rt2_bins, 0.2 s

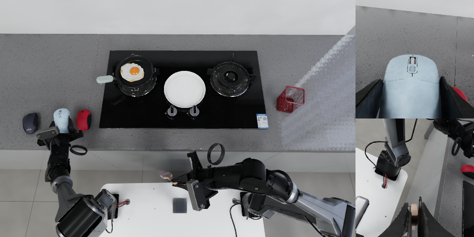R 56 10 235, 0 84 -55, 90 24 36, 5. L 295 451 90, 92 24 -31, 24 -97 -6, 55. Camera -3 4 893, 36 0 -93, -1 -100 -1

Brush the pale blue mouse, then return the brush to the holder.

0 128 128 128 128 128 128 255 114 115 133 126 115 146 218
